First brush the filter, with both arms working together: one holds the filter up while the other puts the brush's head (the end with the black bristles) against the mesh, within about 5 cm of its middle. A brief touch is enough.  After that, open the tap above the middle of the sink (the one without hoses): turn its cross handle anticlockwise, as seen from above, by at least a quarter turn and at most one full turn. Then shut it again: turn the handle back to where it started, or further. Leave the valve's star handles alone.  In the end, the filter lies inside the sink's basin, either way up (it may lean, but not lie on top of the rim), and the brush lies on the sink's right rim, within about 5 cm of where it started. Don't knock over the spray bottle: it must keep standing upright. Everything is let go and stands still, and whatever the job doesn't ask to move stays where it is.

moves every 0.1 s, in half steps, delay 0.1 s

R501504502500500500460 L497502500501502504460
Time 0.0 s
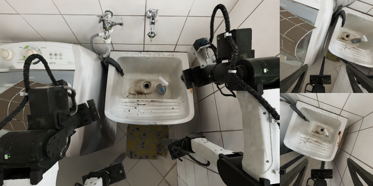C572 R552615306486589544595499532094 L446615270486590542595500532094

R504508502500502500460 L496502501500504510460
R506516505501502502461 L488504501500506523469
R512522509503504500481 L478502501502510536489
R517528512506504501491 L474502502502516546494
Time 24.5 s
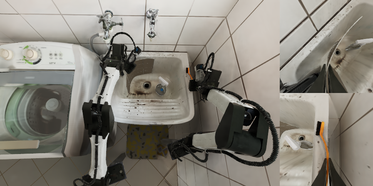C572 R582684328501581559600497503005 L490676357542575551566513426006

R481524475493496508495 L508572504484500502495
R485520476493498508495 L506572498487500502495
R490512487496498505495 L504574495490500503495
R494504495 L503576498490500503495
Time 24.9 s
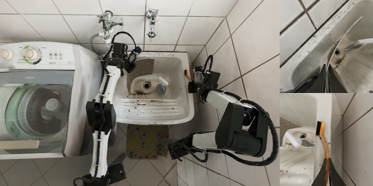C572 R580686326497582557600500505005 L490679358542577548566510426006

R498502497 L504580499490500503495
L504584499490500503495
L503582498491500504495
L503570498492500503495
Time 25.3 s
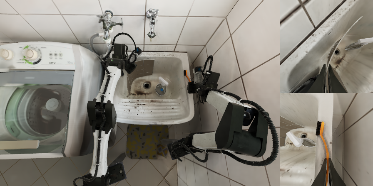C572 R579686326496582557600501505005 L490682358543577547566509425006

L503562500494498502495
L503562500494498502495
L503562500494500502495
L503562500494500502495
L503562500494500502495
L503556500
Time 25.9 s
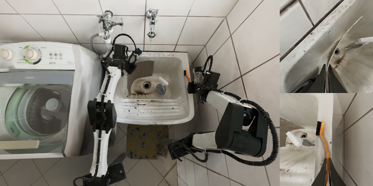C572 R579686326497582557600501505005 L491684358543578546566508425006

L504534502
L502506506
L502504506
L504504505
L502504503
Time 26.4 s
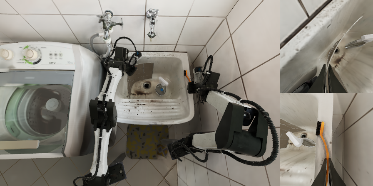C572 R579686326497582557600501505005 L490689357542579544566506425006

L502504503
L502504503
L502506503
L502504503
L501504502
L501504502
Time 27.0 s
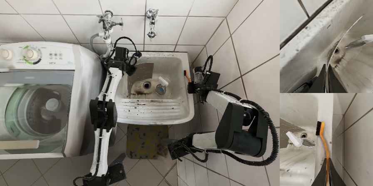C572 R579686325497582557600501505005 L491689358542579544566507425006

L500504503
L500504503
L500504503
L501504502
L500504500
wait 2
R500500500499500498535 L500504500501500502540
R500500500499500498535 L500504500501500502540
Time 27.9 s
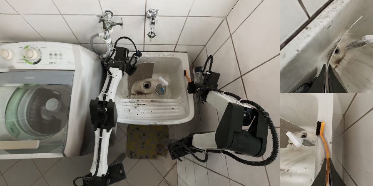C572 R579686325497582557600501505010 L491689358542578546566508426012

R500500500499500498524 L498506491496500501532
L494498485491500502507
L492490486492498503500
L492488486494498502500
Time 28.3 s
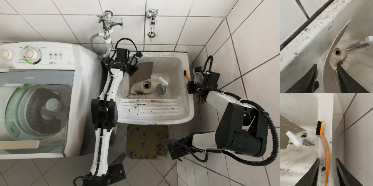C572 R579687325496583556600501505039 L492692359542578547566509425050

L492488489494498502500
L494486492
L495482496
L497478502
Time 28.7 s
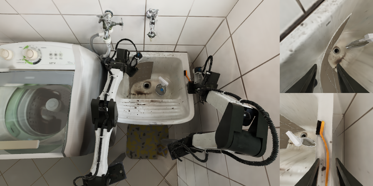C572 R579687325496583556600501505039 L491693357541580543566506425050

R504496502 L498474507
R501492502 L499472508
R500470503504500499500 L496456501506500498500
R497446502507500500500 L495442494506500498500
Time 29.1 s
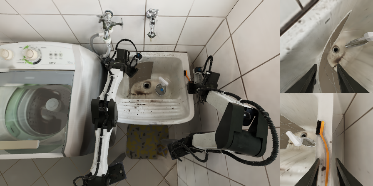C572 R579687325496583556600501505039 L491693357541581543566506425050

R489418506517502499500 L493432475506500498500
R484394515529504498500 L494432459
R480392520534504499500 L494444459506502498500
R469400519533506500500 L491450459510502497500
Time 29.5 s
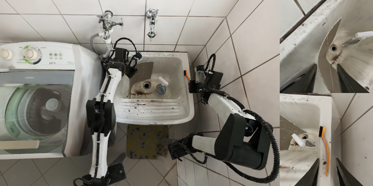C572 R579677325498579562600499504039 L490685351541581542566505425050

R462410513531508501500 L489460453510502497500
R457412513531510501500 L486464442509502496500
R456412511531512501500 L482456446512502493500
R458412514533514500500 L477450447516502491500
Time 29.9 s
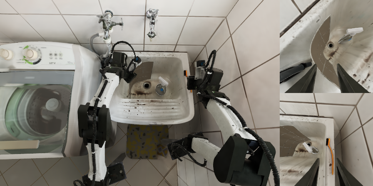C572 R572664328499569573600498503039 L489680340541582541566505425050

R459410516533516500500 L473448448517504489500
R476432515527514502500 L483462471516504491500
R477424520530516500500 L484464469514504489500
R472410526534518499500 L481470459512506489500
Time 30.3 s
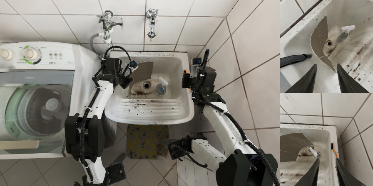C572 R565656328502562578600496500039 L484674331542579544567507426050

R456388531542516499500 L476470438509506488500
R473394531540514503500 L480468460510506490500
R478384534542518503500 L482464463513506488500
R473382533542520503500 L482468456513508488500
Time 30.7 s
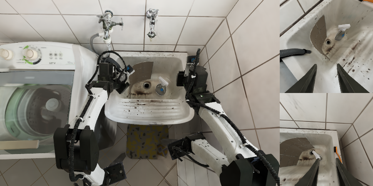C572 R558649330508555583600493495039 L480668323544577546566507426050

R454374535544518502500 L474474437509508488500
R466390531541516504500 L480476457509506488500
R471398532538520504500 L480470460512508489500
R469404531535522503500 L480476450510508487500
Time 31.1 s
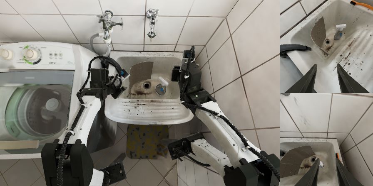C572 R551638333512544589599492490039 L475664315547574548566507425050

R452396536537522502500 L472476433508508487500
R467408530534518505500 L480478450509508488500
R469408529535522506500 L488480461507508490500
R466410528534522505500 L494492462504510489500
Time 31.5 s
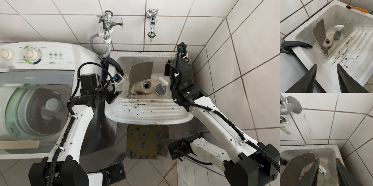C572 R543630337517536592598491485039 L470660309549571551566508425050

R447400533536522505500 L492500456499508488500
R464416525532518506500 L494502462500506490500
R468418524530522507500 L501504472498506491500
R467416525530524507500 L509508478497506492500
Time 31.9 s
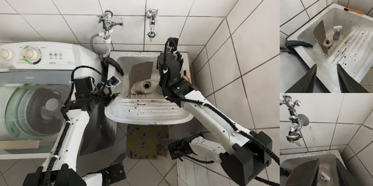C572 R536622341523526594597490479039 L468658305551569552565509425050

R447408533532522506500 L508510484497506492500
R441410532532524506500 L508510484497506492500
R444416532531526504500 L508510484497506492500
R446418531528528501500 L505510486495504494500
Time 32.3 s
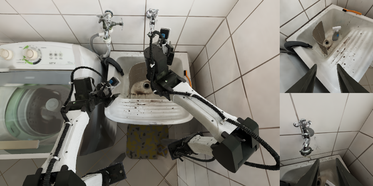C572 R526612346531516594595492470039 L469658304552568551564508424050

R447428533524528502500 L503508490
R452436529521528501500 L502504496
R461448525517526502500 L500504497
R469460519513522500500 L499504498
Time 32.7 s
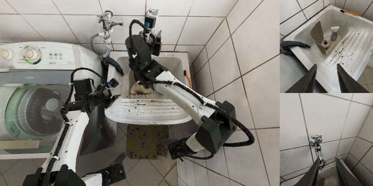C572 R516604353541506591591495459039 L469658303555568549563505423050

R477468513511518502500 L499504498
R480474510508516501500
R480480510508512501500
R480482510507510502500
